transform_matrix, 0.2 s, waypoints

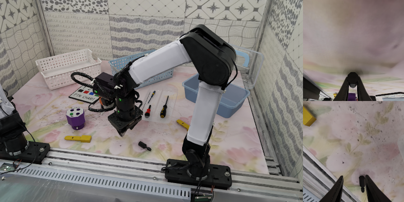R 103 -51 69, 20 11 -97, 81 -59 10, 42. L 128 415 19, 5 -32 -94, 98 20 -1, 16. Camera -486 -237 638, 80 13 -59, 16 -99 0
right matrix: 0.559 0.805 0.197 0.103 0.803 -0.585 0.112 -0.051 0.205 0.095 -0.974 0.069; gripper: 0.042
left matrix: -0.193 0.980 0.052 0.128 0.925 0.199 -0.323 0.415 -0.327 -0.015 -0.945 0.019; gripper: 0.016

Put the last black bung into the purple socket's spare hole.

right matrix: 0.523 0.852 0.011 0.097 0.850 -0.520 -0.078 -0.082 -0.061 0.050 -0.997 0.060
left matrix: -0.193 0.980 0.051 0.131 0.928 0.199 -0.315 0.418 -0.319 -0.014 -0.948 0.015; gripper: 0.003
